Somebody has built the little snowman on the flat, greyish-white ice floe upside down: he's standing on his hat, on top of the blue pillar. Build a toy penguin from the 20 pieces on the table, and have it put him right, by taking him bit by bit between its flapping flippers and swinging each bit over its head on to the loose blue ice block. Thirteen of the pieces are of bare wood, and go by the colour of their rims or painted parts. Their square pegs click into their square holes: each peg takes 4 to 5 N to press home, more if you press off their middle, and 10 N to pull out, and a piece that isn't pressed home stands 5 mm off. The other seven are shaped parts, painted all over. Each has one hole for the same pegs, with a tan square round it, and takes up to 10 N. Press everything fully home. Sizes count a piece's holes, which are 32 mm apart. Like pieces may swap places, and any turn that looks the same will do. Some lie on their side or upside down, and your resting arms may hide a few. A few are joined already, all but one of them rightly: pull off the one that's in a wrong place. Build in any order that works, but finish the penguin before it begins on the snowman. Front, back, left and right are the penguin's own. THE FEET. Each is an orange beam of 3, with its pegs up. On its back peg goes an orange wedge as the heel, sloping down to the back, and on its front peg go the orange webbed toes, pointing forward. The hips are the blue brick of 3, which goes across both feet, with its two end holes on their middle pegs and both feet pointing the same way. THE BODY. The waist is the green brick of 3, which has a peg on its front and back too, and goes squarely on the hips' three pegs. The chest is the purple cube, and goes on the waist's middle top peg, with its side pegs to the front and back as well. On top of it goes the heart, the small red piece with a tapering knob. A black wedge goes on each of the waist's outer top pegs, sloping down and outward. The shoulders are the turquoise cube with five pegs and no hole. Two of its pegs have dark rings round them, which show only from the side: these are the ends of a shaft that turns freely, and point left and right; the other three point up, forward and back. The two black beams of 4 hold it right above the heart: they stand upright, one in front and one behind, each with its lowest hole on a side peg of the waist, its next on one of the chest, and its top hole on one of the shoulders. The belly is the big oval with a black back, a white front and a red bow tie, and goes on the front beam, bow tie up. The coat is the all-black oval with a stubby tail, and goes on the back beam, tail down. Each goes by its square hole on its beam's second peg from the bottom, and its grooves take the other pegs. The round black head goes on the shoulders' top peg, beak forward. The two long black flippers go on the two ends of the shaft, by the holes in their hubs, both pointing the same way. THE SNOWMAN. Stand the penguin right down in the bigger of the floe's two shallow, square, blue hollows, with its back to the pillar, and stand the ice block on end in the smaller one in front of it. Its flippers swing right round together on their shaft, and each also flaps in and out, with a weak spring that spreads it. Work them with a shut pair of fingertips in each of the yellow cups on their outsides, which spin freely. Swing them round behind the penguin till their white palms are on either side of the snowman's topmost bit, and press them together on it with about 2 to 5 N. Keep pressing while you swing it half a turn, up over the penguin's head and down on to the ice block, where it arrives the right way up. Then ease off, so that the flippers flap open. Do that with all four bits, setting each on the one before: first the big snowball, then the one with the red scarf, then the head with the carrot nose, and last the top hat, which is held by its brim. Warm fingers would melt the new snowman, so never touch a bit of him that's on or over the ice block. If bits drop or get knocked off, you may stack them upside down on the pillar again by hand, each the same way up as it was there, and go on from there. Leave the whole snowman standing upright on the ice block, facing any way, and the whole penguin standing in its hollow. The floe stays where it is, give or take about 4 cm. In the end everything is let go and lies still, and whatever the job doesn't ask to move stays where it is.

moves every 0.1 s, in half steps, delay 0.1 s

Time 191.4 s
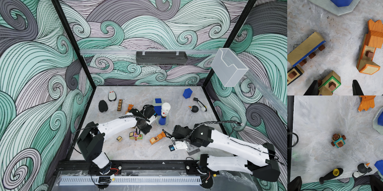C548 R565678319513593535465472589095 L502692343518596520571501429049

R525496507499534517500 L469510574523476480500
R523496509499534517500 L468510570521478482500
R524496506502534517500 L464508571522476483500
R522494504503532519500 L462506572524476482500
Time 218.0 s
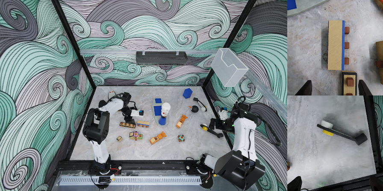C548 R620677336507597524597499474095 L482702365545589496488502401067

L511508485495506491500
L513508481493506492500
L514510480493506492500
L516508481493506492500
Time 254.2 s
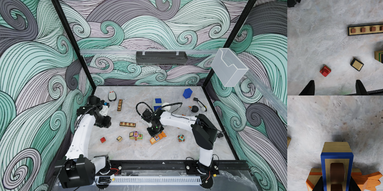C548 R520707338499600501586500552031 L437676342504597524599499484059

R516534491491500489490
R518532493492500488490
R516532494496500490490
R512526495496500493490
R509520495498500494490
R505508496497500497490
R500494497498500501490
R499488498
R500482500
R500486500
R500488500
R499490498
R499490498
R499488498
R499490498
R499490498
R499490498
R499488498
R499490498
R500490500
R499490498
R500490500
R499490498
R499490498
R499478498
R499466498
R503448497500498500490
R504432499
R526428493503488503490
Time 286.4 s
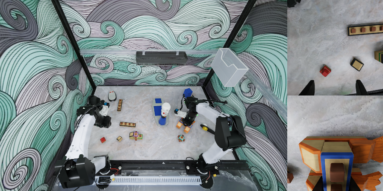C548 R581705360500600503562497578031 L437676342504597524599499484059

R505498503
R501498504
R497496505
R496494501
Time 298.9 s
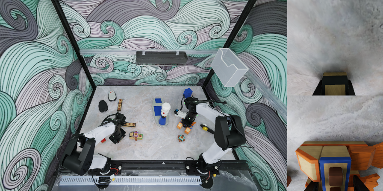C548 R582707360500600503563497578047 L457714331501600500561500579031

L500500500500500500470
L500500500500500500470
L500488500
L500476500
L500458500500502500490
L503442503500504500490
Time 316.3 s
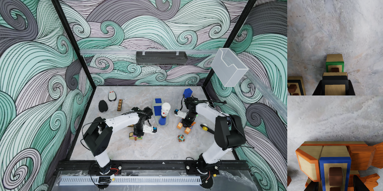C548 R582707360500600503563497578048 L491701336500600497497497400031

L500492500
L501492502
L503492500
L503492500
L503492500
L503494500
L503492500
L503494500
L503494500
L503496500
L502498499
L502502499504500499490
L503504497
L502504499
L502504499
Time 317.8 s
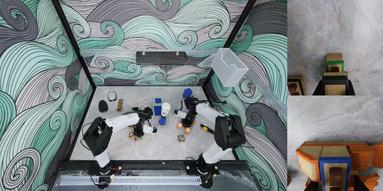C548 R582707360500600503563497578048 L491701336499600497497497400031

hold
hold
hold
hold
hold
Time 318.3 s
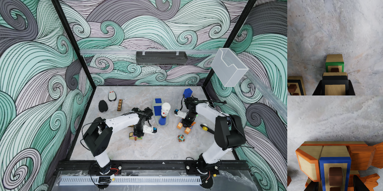C548 R582707360500600503563497578048 L491701336499600498497498400031

hold
hold
hold
hold
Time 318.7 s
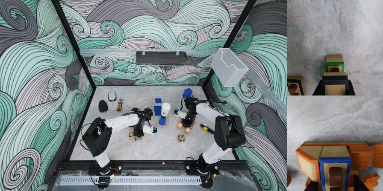C548 R582707360500600503563497578048 L491701336500600499498499400031

hold
L497506500501500502490
L497510500
L497514500
L500516503
L498516504
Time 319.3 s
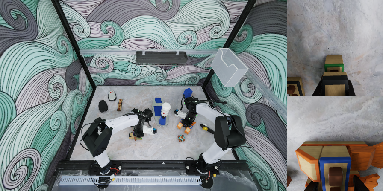C548 R582707360500600503563497578048 L491703336499600500497499400031

L498518501
L498514501
L498514501
L498514501
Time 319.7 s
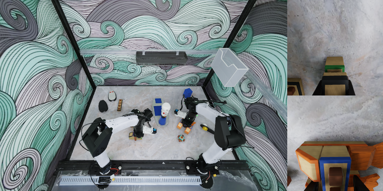C548 R582707360500600503563497578048 L491703336500600500497500400031

L497514500
L497514500
L497514500
L496514498
L494514500
L494514500
L496514498
L496514498
L496514498
L496514498
L490510498
L486506499494498505490
L488506495494498505490
L493506492495500504490
L496506493495500504490
L500506494495500504490
L500506500495498504490
L500506503495498504490
L497506505495498504490
L492506507
L490506504
L489506499
L490506495
L492506491
L498506491
L503506492
L502506499
L502506506
L497506508
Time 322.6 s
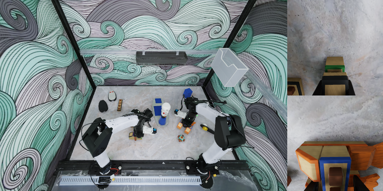C548 R582707360500600503563497578048 L491703336500600500498500400031

L491506511
L494506508
L495510504
L497512497
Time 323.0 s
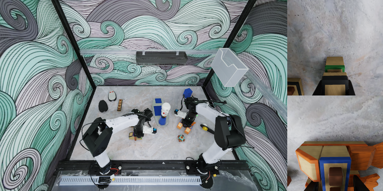C548 R582707360500600503563497578048 L491703336500600500498500400031

L497514497
L497514497
L496514498
L496514498
L496514498
L495514497
L493514498
L493514498
L495514497
L495514497
L495514497
L493514498
L495514497
L495514497
L496502498
L497492500498500501490
L500482500
L501472502502500499490
L501472502
L501472502
L503474503
L503476503
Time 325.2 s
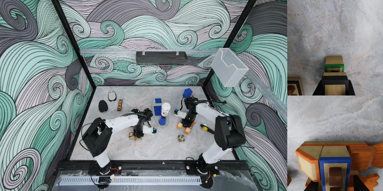C548 R582707360500600503563497578048 L491703336499600499499499400031

L503478503
L503478503
L503478503
L503478503
L503478503
L503478503
L503482503
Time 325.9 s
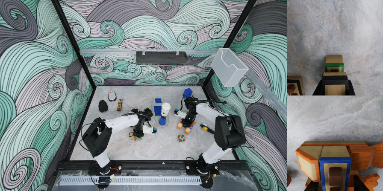C548 R582707360500600503563497578048 L491702336500600500499500400031

L501490502
hold
hold
hold
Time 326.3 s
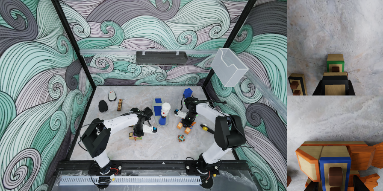C548 R582707360500600503563497578048 L491700336500600500499500400031

hold
L498504501498500501490
L497506500497500503490
L497510500
L497514500
L497514500
L499516498
L499516498
L499514498
L499514498
L499516498
L499514498
L499514498
L499514498
L499516498
L499516498
L499514498
L499514498
L496516498497502503490
L496516498497502505490
L496516498497502505490
L496516498
L496512498
L496512498
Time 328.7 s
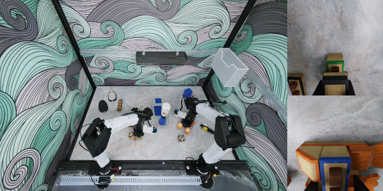C548 R582707360500600503563497578048 L491700336499600500499500400031

L496510498
L497508500
L499508498
L499508498
L499508498
L497508500
L497508500
L499506498
L499506498
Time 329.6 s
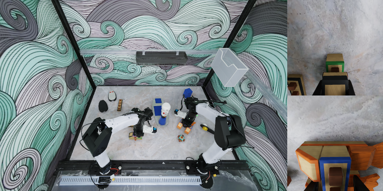C548 R582707360500600503563497578048 L491701336498600499499499400031

L499506498
L499506498
L499506498
L499506498
L497504500
L497504500
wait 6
L499508498
L500510500500502497490
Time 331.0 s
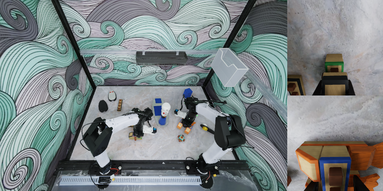C548 R582707360500600503563497578048 L490702336498600499498499400031

L500512500
L500514500
L500512500
L500514500
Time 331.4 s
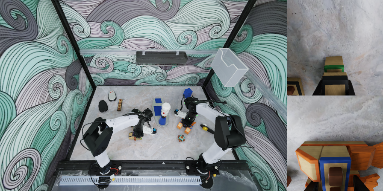C548 R582707360500600503563497578048 L490703336498600499497499400031

L499514498
L499514498
L497514497
L497514497
L497514497
L497514497
L497514497
L497514497
L497514497
L497514497
L497514497
L497514497
L497514497
L492510499498496501490
L487506500497494503490
L487506498497494503490
L490506498498494501490
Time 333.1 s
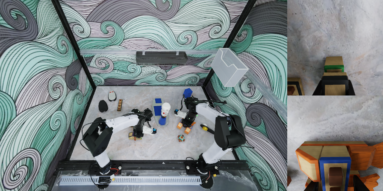C548 R582707360500600503563497578048 L490703336499600499497499400031

L495506497
L497506497
L499506498
L500506503
L497506505
L495506510
L492506507
L488506505
L489506499
L489506494
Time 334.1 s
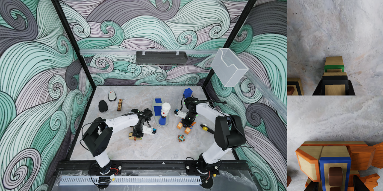C548 R582707360500600503563497578048 L490703336499600499497499400031

L495506494
L499506493
L502506499
L503506503
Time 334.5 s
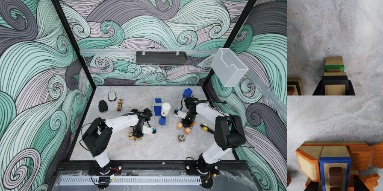C548 R582707360500600503563497578048 L490703336500600499498499400031

L497506508
L495506512
L495510507
L497512500
L497514500
L497514500
L494512500
L496514498
L496512498
L494512500
L494514500
L496514498
L496512498
L496514498
L494512500
L494514500
L496512498
L496512498
L490510501
L484506500
L486506496
L488506492
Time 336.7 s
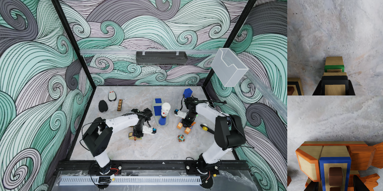C548 R582707360500600503563497578048 L490703336499600499498499400031

L493506492
L496506493
L499506498498496504490
L498506504498496504490
L492506507498496504490
L489506509498496504490
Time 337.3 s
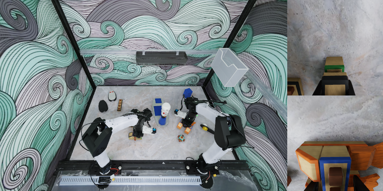C548 R582707360500600503563497578048 L490703336500600499498499400031

L487506503
L482506500
L485506495
L487506488
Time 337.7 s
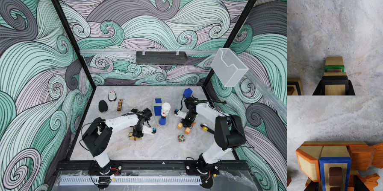C548 R582707360500600503563497578048 L490703336500600499498499400031

L494506490
L499506490497496505490
L500506497497496505490
L501506504497496505490
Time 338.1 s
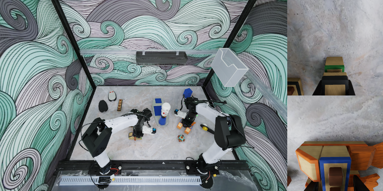C548 R582707360500600503563497578048 L490703336500600499498499400031

L495506510497496505490
L491506511
L491506511
L491510505
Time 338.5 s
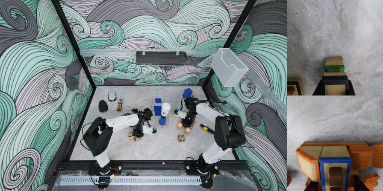C548 R582707360500600503563497578048 L490703336499600498498498400031

L493512498
L493514495
L493514495
L493514495
L495514497
L495514497
L493514498
L493514498
L495514497
L493514495
L493514495
L493514498
L493514498
L495514497
L495514497
L495502497
L496492498500498503490
L497482500500498500490
L500472500
L500472500
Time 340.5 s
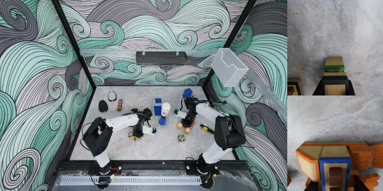C548 R582707360500600503563497578048 L490703336499600498498498400031

L501474502
L501478502
L501480502
L503484503
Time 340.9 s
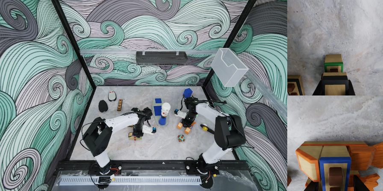C548 R582707360500600503563497578048 L490702336498600497498497400031

L501486502
L503486503
L503486503
L503486503
L504486505
L504486505
L504486505
L504488505
L504488505
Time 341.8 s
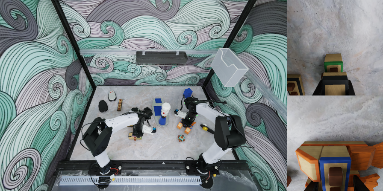C548 R582707360500600503563497578048 L490701336498600497498497400031

L503488503
L501490502
L503490503
L503490503
L503490503
L503490503
L503490503
L501490502
L501492502
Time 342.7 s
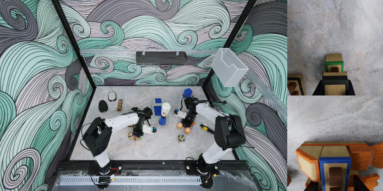C548 R582707360500600503563497578048 L490701336498600498498498400031

L500494500
L500494500
L500496500
L500496500
L501496502
L500496500
L500496500
L501496502
L500496500
L501496502
L500498500
L500500500503498497490
L498504501
L497508500504496499490
L497510500
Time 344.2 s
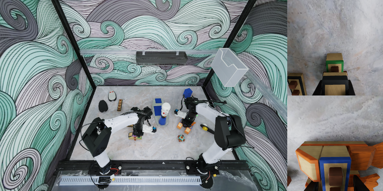C548 R582707360500600503563497578048 L490700336499600498498498400031

L499512498
L500508500
L502508499
L499508498
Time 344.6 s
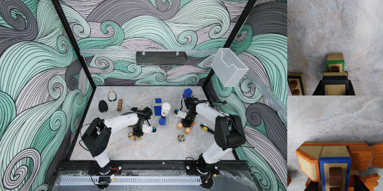C548 R582707360500600503563497578048 L490700336499600499499499400031

L500508497
L500508497
L500508497
L499508498
L499508498
L499506498
L500504497
L500504497
L500504497
L499504498
L499504498
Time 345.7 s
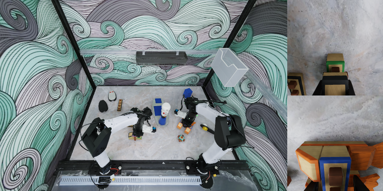C548 R582707360500600503563497578048 L490701336499600499500499400031

hold
L499504498
hold
hold
hold
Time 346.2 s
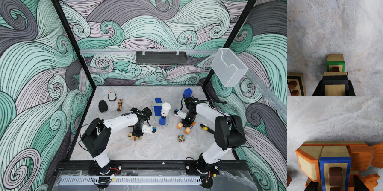C548 R582707360500600503563497578048 L490701336499600500500500400031

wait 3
L499506498
L497512497498502501490
L497516497
L499516498
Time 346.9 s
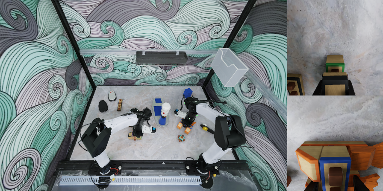C548 R582707360500600503563497578048 L490702336499600500500500400031

L501516502
L501518502
L501514502
L500514500
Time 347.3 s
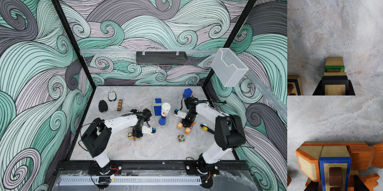C548 R582707360500600503563497578048 L489703336500600500500500400031

L501514502
L501514502
L500514500
L500514500
L501514502
L501514502
L503514500
L502514499
L500514500
L500514500
L500514500
L492510499
L482506497495502504490
L486506493495502504490
L488506489494502505490
L494506490494502505490
L498506491494502505490
L497506497495502507490
L497506503495502507490
L491506505494502505490
L487506506495502504490
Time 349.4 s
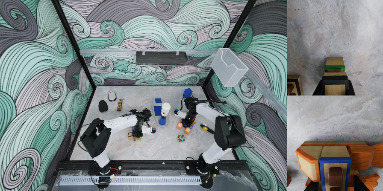C548 R582707360500600503563497578048 L489703336500600500500500400031

L484506500495502504490
L483506496497502505490
L487506491497502505490
L490506485497502505490
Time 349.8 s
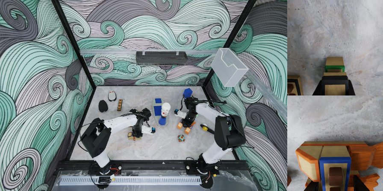C548 R582707360500600503563497578048 L489703336501600500500500400031

L497506487497502505490
L501506489495502507490
L500506497495500507490
L501506504494500505490
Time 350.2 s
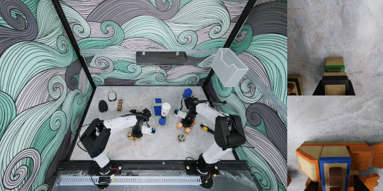C548 R582707360500600503563497578048 L489703336500600501500501400031

L495506507494500505490
L491506508495500504490
L491506508
L494508502
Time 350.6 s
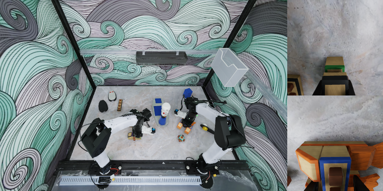C548 R582707360500600503563497578048 L489703336499600500500500400031

L496512495
L498514494
L498514494
L496514495
L496514495
L496512495
L496512495
L496512495
L496512495
L496512495
L496512495
L496512495
L496512495
L496512495
L496512495
L497502497
L499492498498500501490
L499480498
L500472500500500500490
L500472500
L501472502
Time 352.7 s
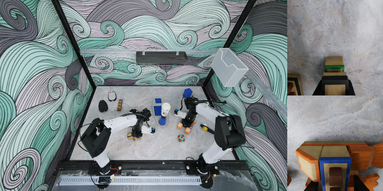C548 R582707360500600503563497578048 L488703336499600500500500400031

L503474503
L504476505
L507476505
L507476505
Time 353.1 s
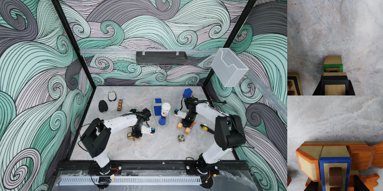C548 R582707360500600503563497578048 L488703335498600499500499400031

L507476505
L507476505
L507476505
L507480505
L505488503
L501496502
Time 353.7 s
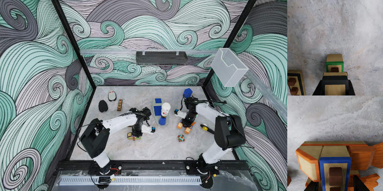C548 R582707360500600503563497578048 L488700336499600500500500400031

hold
hold
L513498502
L525494502
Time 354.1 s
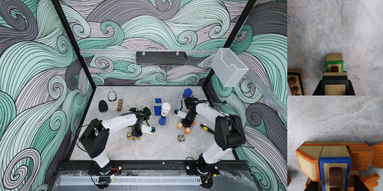C548 R582707360500600503563497578048 L488700336499600500500500400031

L541496502
L550504499
L551526498495498504490
L551540498494496505490
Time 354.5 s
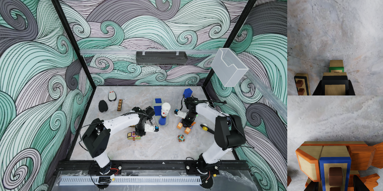C548 R582707360500600503563497578048 L495697336501600502499502400031

L541554502495496504490
L532558504
L522546507
L515546505
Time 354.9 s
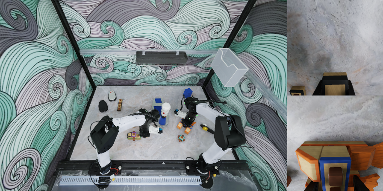C548 R582707360500600503563497578048 L501702336499600500499500400031

L507550502
L502556499
L502550499
L502544499
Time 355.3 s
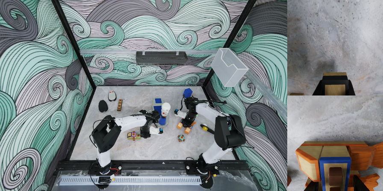C548 R582707360500600503563497578048 L502706336500600501500501400031

L503540500
L500542497
L500544497
L499546496
